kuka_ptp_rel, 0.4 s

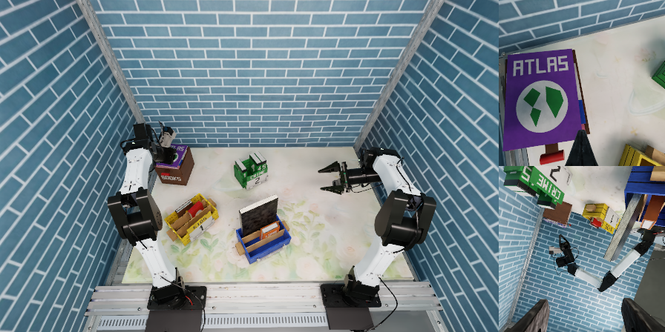R joints -12 108 93 -92 -69 52, 341 -224 255, 12 93 -35, -94 0 -34, 64. L joints 15 114 108 -49 21 24, 506 381 212, 61 -22 -76, -29 -96 4, 0. Camera -130 60 895, 65 -1 -76, -1 -100 1

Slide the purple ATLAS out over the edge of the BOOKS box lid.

R: GRIP(64.1)
L: PTP_REL {A1 4.96, A2 5.43, A3 2.78, A4 7.26, A5 1.41, A6 -0.51}
